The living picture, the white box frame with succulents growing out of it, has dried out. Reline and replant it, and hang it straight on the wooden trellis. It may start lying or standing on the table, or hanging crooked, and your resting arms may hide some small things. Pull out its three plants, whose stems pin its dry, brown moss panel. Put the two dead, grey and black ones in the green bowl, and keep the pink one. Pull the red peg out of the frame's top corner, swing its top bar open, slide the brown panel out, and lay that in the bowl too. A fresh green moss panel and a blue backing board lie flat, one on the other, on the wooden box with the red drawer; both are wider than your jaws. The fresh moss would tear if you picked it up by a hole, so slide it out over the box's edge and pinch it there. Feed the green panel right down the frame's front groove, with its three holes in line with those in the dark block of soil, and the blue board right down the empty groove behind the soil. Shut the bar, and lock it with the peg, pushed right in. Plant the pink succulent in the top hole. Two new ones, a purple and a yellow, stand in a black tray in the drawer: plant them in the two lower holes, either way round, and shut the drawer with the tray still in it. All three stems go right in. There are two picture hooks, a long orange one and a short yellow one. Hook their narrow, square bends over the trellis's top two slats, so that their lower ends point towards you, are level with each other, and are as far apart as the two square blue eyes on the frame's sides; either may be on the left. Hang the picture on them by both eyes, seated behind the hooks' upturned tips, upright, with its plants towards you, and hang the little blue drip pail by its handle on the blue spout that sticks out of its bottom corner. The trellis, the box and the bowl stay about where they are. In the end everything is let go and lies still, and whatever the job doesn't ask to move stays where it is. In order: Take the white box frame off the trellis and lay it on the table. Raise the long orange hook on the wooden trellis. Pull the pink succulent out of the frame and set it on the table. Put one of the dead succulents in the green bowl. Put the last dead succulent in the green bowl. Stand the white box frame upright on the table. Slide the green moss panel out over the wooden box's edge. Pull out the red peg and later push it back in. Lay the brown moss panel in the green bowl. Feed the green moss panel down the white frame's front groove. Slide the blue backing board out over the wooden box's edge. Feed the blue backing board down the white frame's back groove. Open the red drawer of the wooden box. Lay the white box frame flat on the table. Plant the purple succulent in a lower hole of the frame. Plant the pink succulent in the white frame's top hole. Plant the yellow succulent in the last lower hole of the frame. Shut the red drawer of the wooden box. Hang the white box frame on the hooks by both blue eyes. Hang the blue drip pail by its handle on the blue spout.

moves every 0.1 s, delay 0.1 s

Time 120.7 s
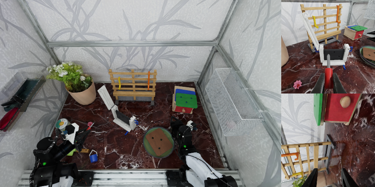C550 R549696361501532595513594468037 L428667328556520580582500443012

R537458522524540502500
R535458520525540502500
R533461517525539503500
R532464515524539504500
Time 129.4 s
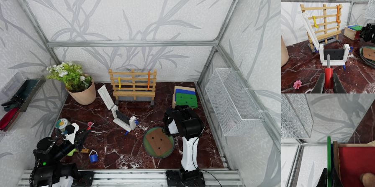C550 R577694383581501558499600498006 L428667328556520580582500443012

hold
hold
hold
hold
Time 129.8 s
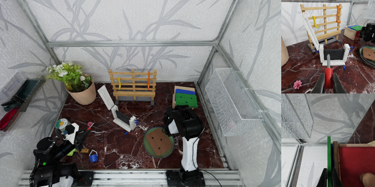C550 R577694383581501558499600498006 L428667328556520580582500443012

R500495500
R500488500
R498478498500499499495
R496470496501497498495
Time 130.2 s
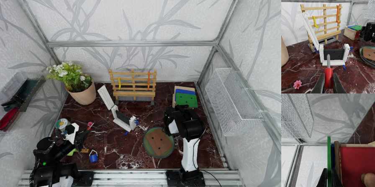C550 R577690382581502558500600496006 L428667328556520580582500443012

R485465485499492493495
R475464477497487488495
R468464470495484484495
R466459470497482483495
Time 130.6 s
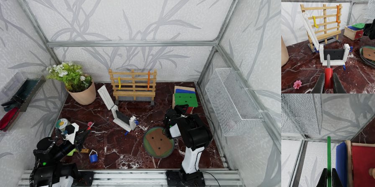C550 R571683376574499567510599490006 L428667328556520580582500443012

R467455471499482483495
R467455472499482482495
R468459476498482482495
R468465479497482481495
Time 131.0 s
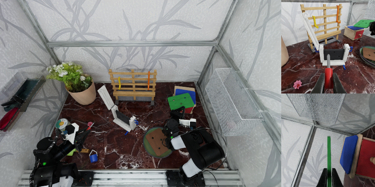C550 R559669365557490582530595491006 L428667328556520580582500443012

R468472485495482480495
R466479489493481479495
R466486494492481478495
R465490497492481477495
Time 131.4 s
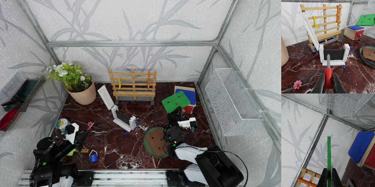C550 R552662360541485590544589495006 L428667328556520580582500443012

R465494500491480477495
R464495501491480477495
R464493501492479478495
R462492501492479479495
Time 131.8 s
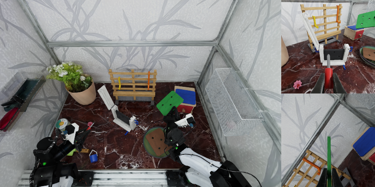C550 R543660359521487597563578497006 L428667328556520580582500443012

R461489502493479479495
R460484501494478480495
R461483501495478481495
R462483499495478481495
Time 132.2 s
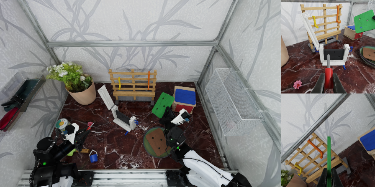C550 R533658359499494600577564504006 L428667328556520580582500443012

R462483499495478481495
R462482498495478481495
R462481498496478482495
R462480497496479483495
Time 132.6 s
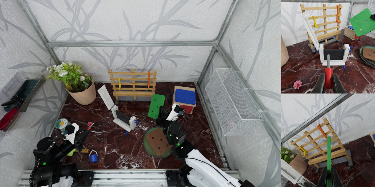C550 R522656358476507597586547518006 L428667328556520580582500443012

R462480497496479483495
R462481498496479483495
R463483498496479482495
R463483498496479483495
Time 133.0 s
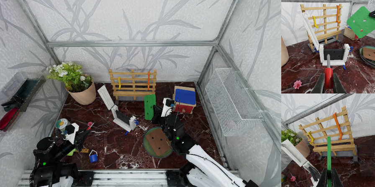C550 R512653358460520589589533532006 L428667328556520580582500443012

R462483498496478483495
R462483498496478483495
R460486501497479483495
R457489502497479484495
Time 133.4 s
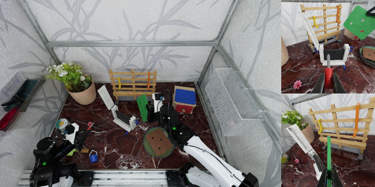C550 R501651358448536578585520548006 L428667328556520580582500443012

R454494506497479484495
R452496509497479484495
R465494508499485490495
R465496509499486491495
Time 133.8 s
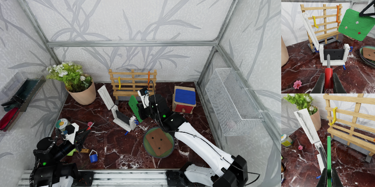C550 R489653359442551564578511562006 L428667328556520580582500443012

R463497511499486491495
R461494513500487492495
R458497515500486492495
R459501514499485491495
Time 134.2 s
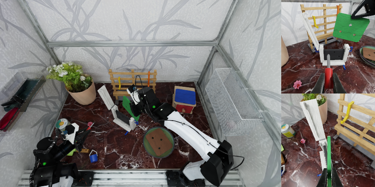C550 R479655363441560554570505571006 L428667328556520580582500443012

R461499514500486492495
R463501513500487493495
R469502509499489494495
R472501509499490495495
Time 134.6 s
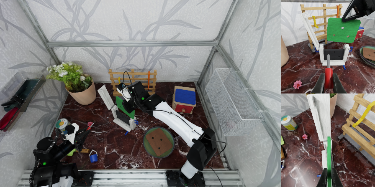C550 R470657366442567546563501578006 L428667328556520580582500443012

R478499508500493497495
R483502506501494499495
R486505505501496500495
R486505506502496501495
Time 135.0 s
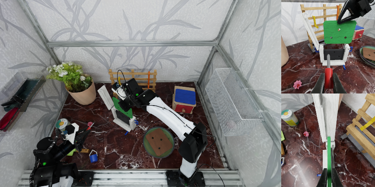C550 R467659366443571541558500581006 L428667328556520580582500443012

R485506507502497501495
R486504507502497502495
R487505507502498502495
R488505507502498503495
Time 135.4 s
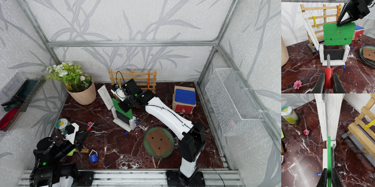C550 R467660366443572540557499582006 L428667328556520580582500443012

R488507507502498503495
R488506507502499503495
R488502508502499504495
R487498509503499504495
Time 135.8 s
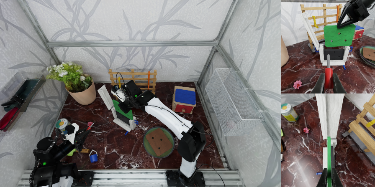C550 R467663366444573539557500582006 L428667328556520580582500443012

R487498509503499504495
R487498509503499504495
R487498509503499504495
R488498508503499504495
R491496505502499504495
